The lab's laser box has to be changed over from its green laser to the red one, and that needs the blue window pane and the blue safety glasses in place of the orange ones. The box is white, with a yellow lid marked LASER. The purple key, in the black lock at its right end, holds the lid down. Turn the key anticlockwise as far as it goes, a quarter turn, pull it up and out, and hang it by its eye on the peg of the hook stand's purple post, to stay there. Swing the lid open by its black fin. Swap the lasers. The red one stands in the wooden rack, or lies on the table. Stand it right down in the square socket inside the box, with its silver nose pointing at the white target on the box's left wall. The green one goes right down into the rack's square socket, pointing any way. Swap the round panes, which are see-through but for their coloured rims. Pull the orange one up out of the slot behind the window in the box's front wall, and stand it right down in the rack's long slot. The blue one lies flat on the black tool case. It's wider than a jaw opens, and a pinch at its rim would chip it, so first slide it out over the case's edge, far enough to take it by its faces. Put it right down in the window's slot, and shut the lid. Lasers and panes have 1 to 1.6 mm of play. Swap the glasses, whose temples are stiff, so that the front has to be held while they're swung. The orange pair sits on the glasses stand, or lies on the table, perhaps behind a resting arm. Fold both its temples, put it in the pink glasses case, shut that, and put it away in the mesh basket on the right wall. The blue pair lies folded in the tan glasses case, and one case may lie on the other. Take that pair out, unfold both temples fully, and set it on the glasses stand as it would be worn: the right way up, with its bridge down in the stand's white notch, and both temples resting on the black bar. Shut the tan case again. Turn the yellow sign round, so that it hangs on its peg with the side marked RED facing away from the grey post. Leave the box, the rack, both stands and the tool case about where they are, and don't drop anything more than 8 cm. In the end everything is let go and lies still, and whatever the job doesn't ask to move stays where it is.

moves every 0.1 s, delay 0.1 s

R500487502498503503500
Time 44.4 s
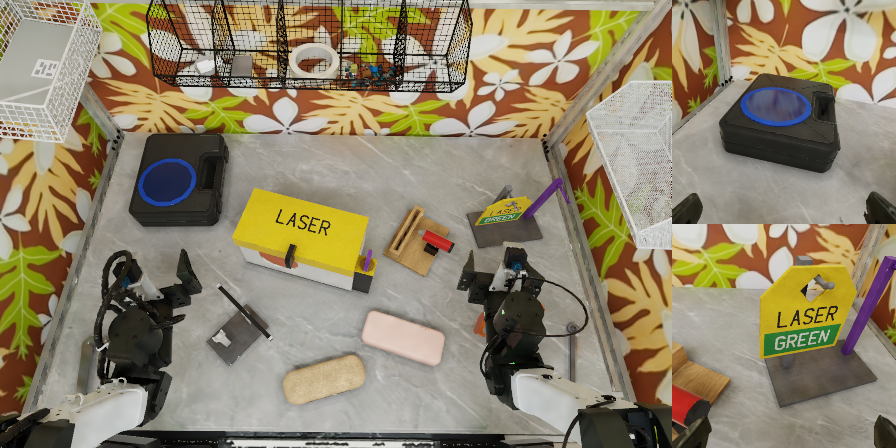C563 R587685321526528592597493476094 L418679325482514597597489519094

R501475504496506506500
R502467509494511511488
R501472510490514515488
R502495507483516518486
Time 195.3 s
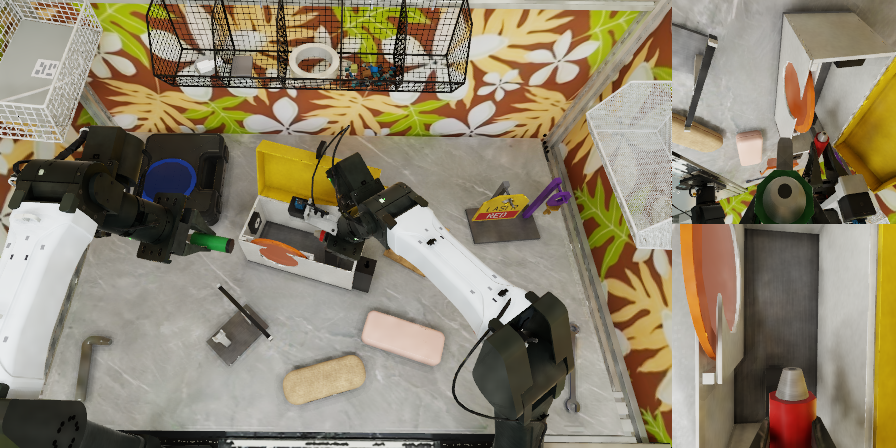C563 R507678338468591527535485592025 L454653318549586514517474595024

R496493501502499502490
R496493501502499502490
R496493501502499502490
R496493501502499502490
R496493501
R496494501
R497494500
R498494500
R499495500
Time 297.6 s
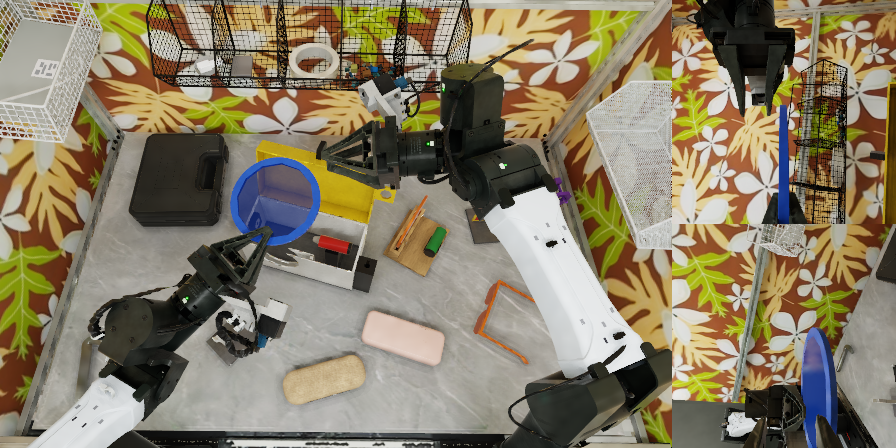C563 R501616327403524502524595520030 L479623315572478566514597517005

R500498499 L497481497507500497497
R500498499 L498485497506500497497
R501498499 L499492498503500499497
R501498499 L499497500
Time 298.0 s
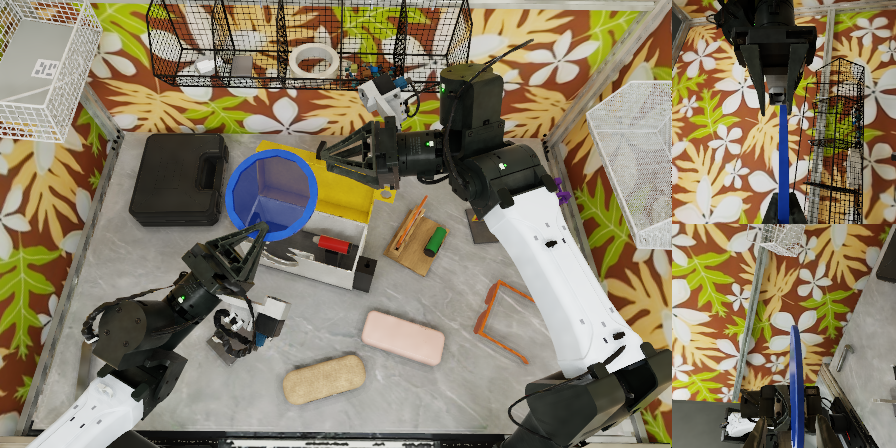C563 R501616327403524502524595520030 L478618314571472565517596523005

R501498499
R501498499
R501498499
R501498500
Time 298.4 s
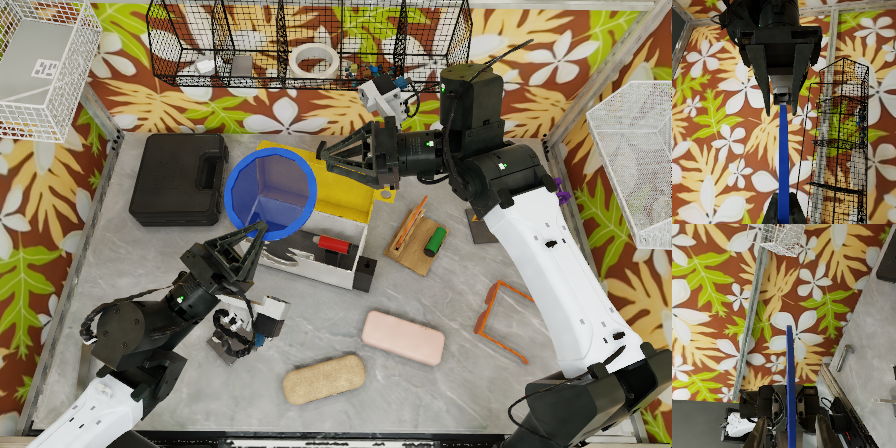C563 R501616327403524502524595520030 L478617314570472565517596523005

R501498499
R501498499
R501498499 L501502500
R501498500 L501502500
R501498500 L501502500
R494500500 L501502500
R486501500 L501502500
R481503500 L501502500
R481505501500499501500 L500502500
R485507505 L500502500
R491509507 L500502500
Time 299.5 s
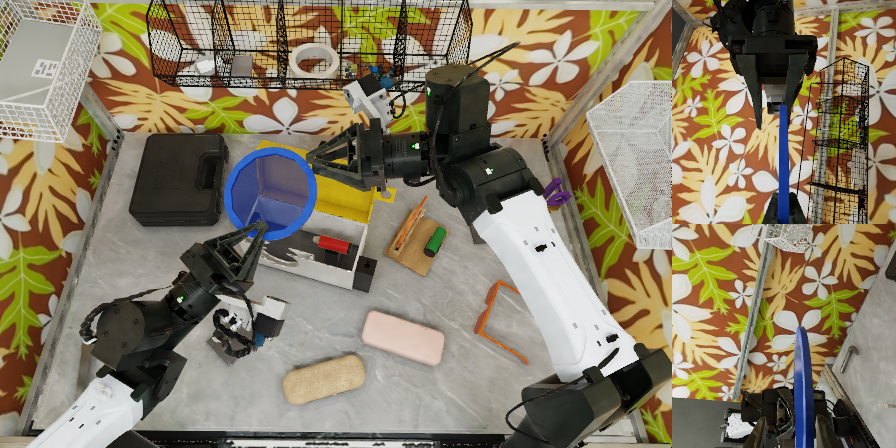C563 R495615325403523501523595522030 L478617314570472565517596524005

R492510508 L501502500
R491510507 L501502500
R489510506 L501502500
R489511505 L500502500
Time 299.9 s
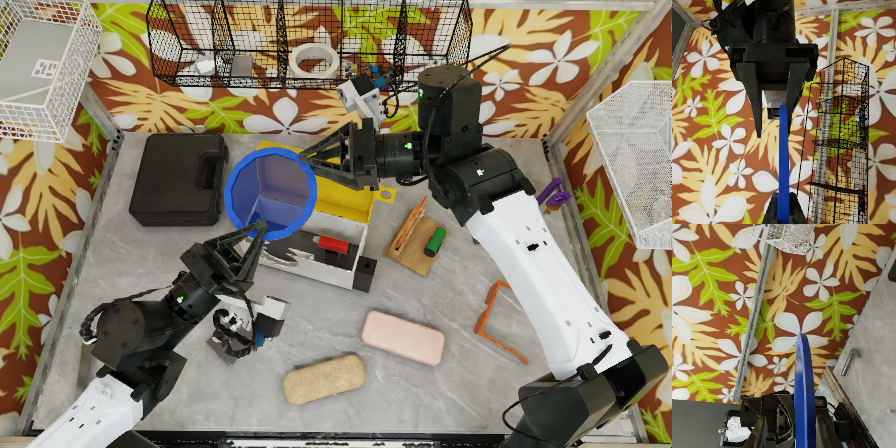C563 R493615326403523501523595522030 L478617314570472565517596524005

R489510506499500499500
R493508506 L500502500
R495508506
R497505506
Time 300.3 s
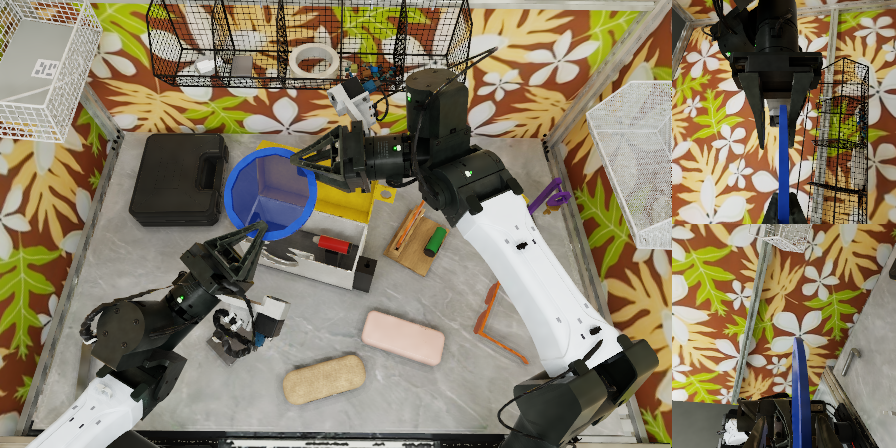C563 R491617326403523501523595521030 L478617314570472565517596524005

R498502504
R498502504
R498502504
R498502504
R498502504
R498502504
R498501503
R499500502
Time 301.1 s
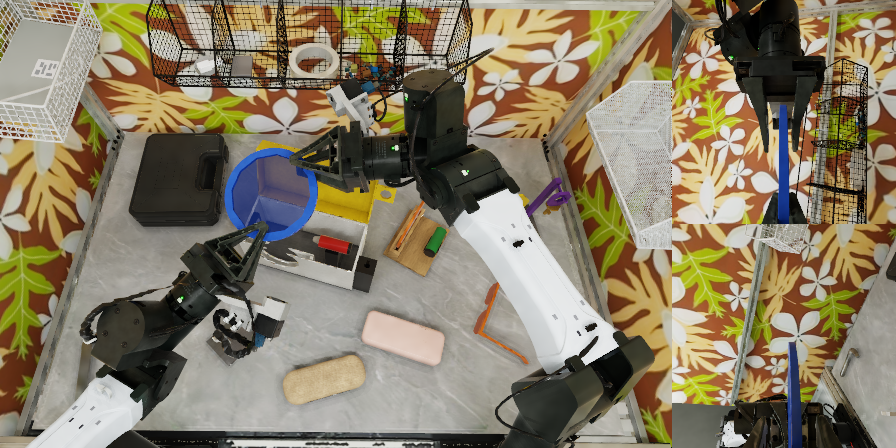C563 R490618327403524501524595520030 L479618314571472565517596523005

hold
R500497500
R500498500
R500498500
R500498500
R500498500
hold
R500498500
R500498500
R500498500501500501470
R500498500501500501470
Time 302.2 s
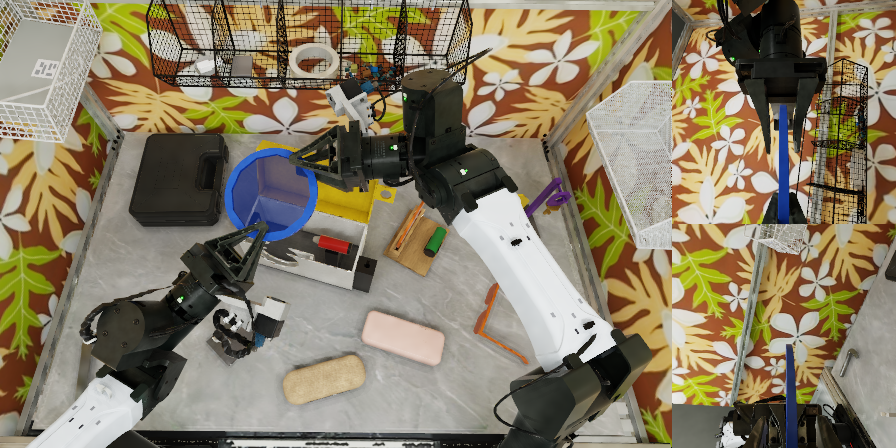C563 R490618327403524501524595520021 L479617314571472565517596523005

R500499500501500501489
L501502501
L501502501
L501502501
L501502501
L501502501
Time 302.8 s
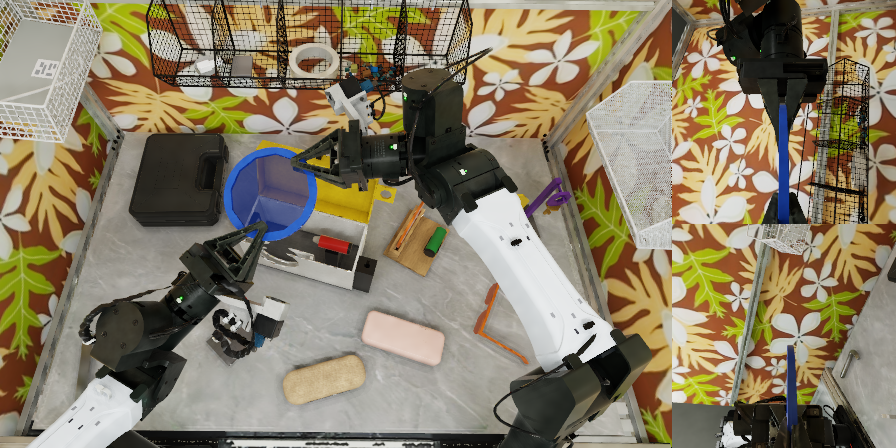C563 R490618327403523501523595522005 L478617314571471565517596524005

L501502501
L500502501
L500502501
hold
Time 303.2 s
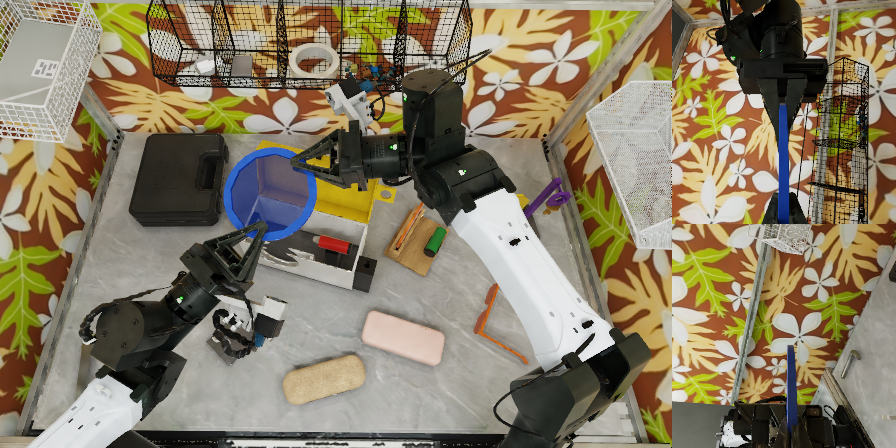C563 R490618327403522501522595522005 L478617314571472565516596524005

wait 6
L501501501500500499531
L501501501500500499531
R501498499 L501502501500500500521
R500494497 L501507503
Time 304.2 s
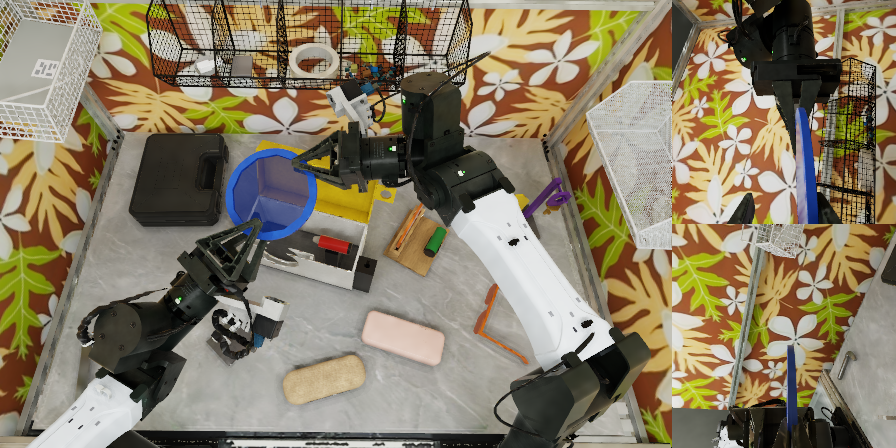C563 R490620328403524503524595520005 L478616314570469564518595526034

R500493496 L501507503497500501500
R500493496 L501508503497500501500
R500493496 L495511497497500501500
R500493496 L488514490497500501500
R500493496 L478518483494500499500
R500492496 L470520480491498497500
R501492497 L472518490484497492500
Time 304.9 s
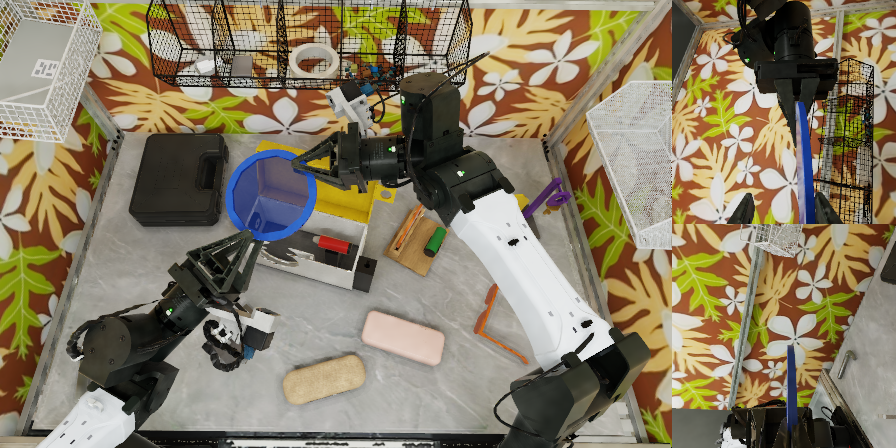C563 R490620328403524502524595519005 L474617309570469564518595526035

R502492498 L478517499478496489500
R502492498 L483522511471496487500
R502492498 L482529517466494487500
R502492498 L480528519466492486500
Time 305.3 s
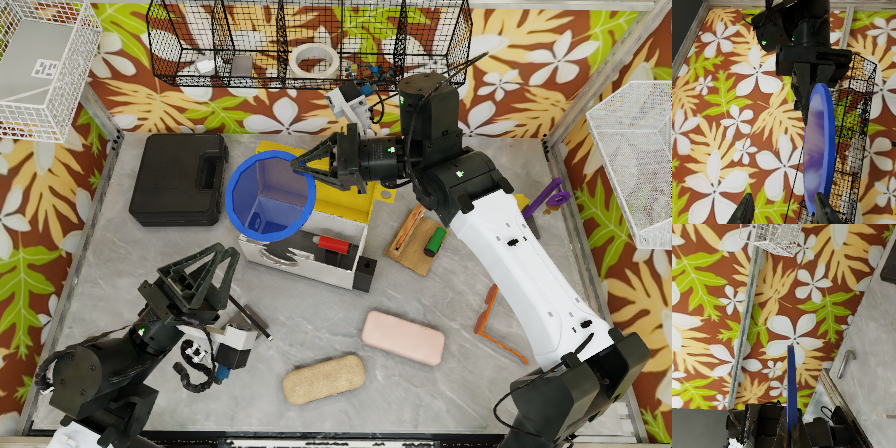C563 R490620328403525502525595519005 L467617305566469569529594516035

R502492498 L478523518467491485500
R502492498 L477519517468491485500
R502492498 L477519515468491485500
R501492497 L477520514467491485500
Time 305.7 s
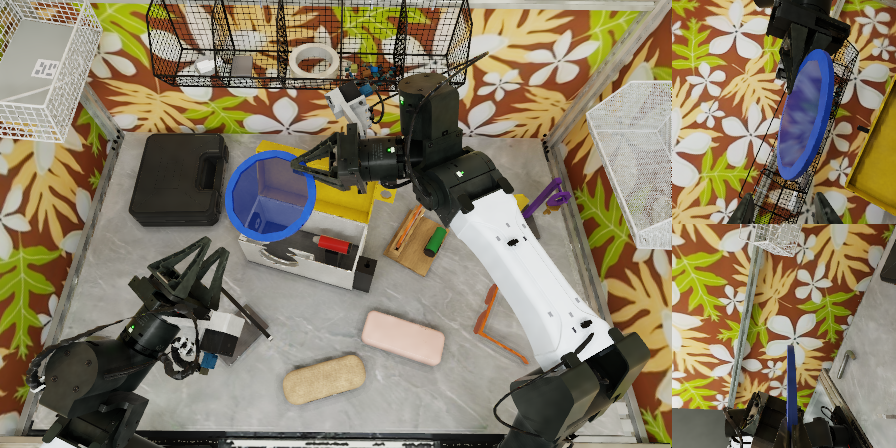C563 R490620328403525502525595519005 L461620308558479579541591494035

R500492497 L478522513467491484500
R500492497 L478523512467491484500
R501492497 L478524511468492484500
R501492497 L477523510468492485500
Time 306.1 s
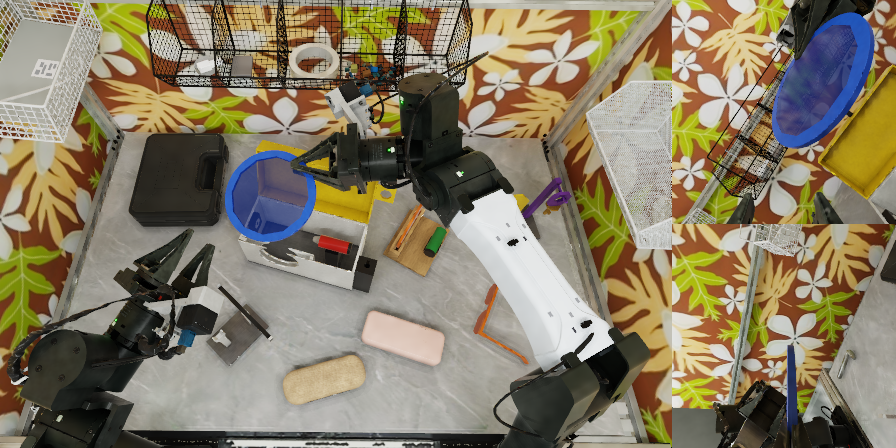C563 R490620328403525502525595519005 L455622311550491586555580476035

R500492497 L478522508468492484500
R500492497 L480522507469493484500
R500492497 L482523505469493484500
R501492497 L483526505468494484500
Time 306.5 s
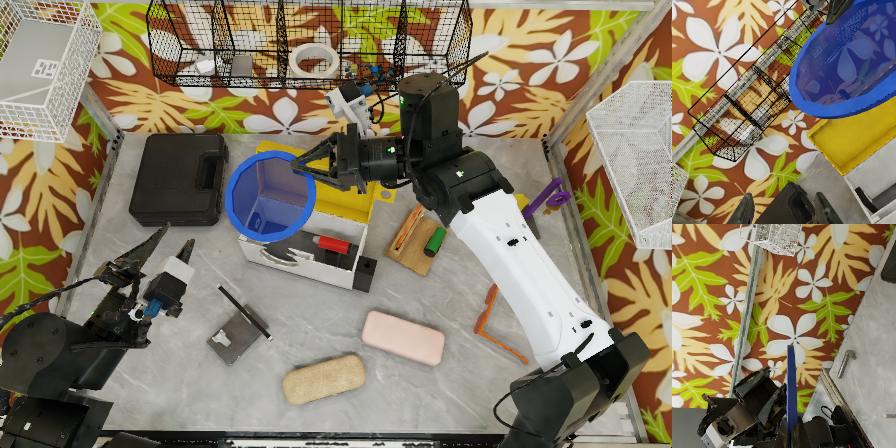C563 R490620328403525502525595519005 L448623313542504591569564465035

R500492497 L484525504468495484500
R500493498 L484524502468495483500
R500492498 L485523501469495483500
R499497498506498499497 L486523499469496483500
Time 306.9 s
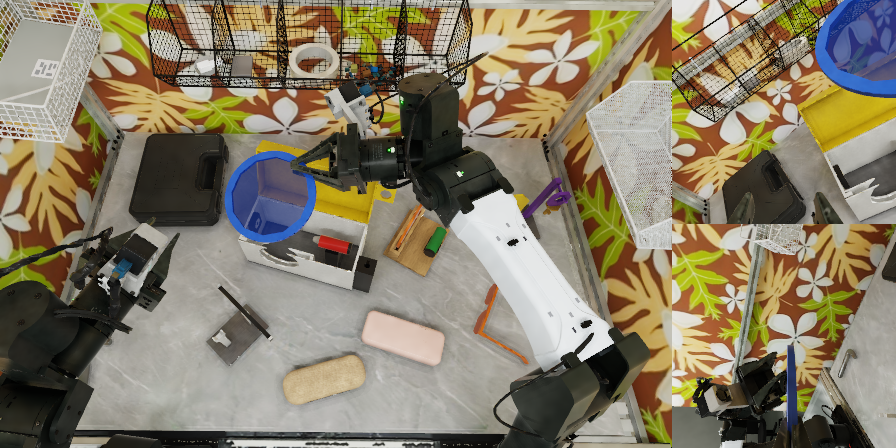C563 R490620327403524502524595520005 L442626315537520591580543458035

R498501498510497497497 L486522498469496483500
R496508499515496494497 L487521497469496482500
R493517500519495492497 L488521496469496482500
R490528502520495489497 L492520493473497484500
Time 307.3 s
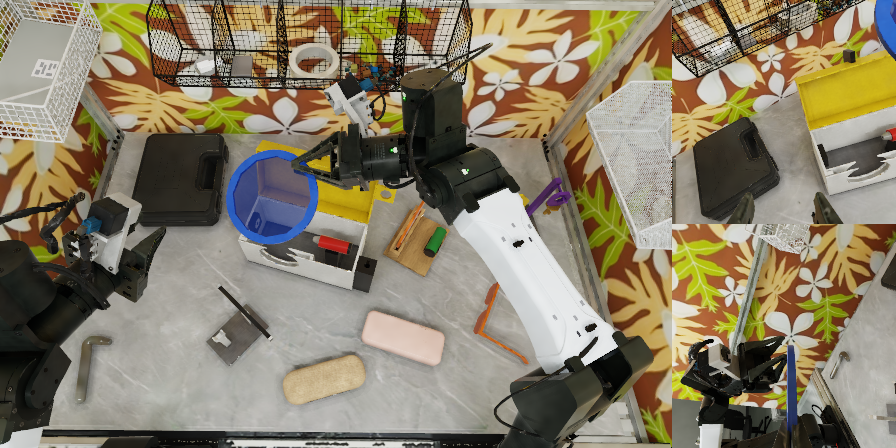C563 R490618327403526502525592531005 L436630318536537586588519455035

R487537504520495487497 L495518492478498487500
R487540505520495486497 L500516490484500491500
R488539505521495486497 L502514491488500494500
R490536504522495487497 L503510492491501496500
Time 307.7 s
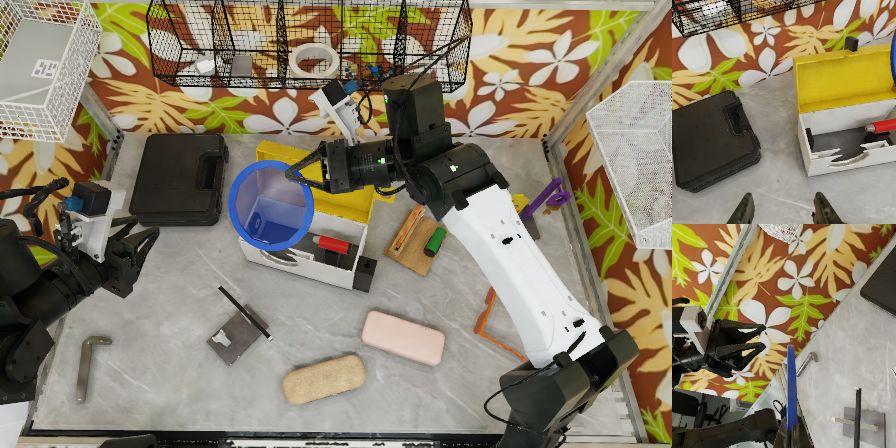C563 R488624328407535504532580551005 L434632317537547580590502457035

R490534504522495487497 L502508494493501497500
R490534504523495487497 L501506495494501497500
R489535505522495487497 L501507496495500498500
R489537505522495487497 L500506496495500498500
